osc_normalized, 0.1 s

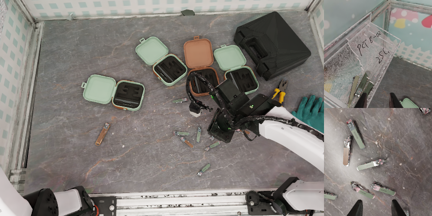R 223 -108 87, 13 25 -96, 88 -48 -1, 35. L 311 430 475, 79 42 -45, 46 -89 -1, 28. Camera -20 47 880, 37 1 -93, -3 -100 -2

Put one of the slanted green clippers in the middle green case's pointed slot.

[-0.003, 0.081, -0.012, -0.003, 0.006, 0.080, 0.22, -0.005, -0.051, -0.059, 0.002, 0.040, -0.058, 0.39]
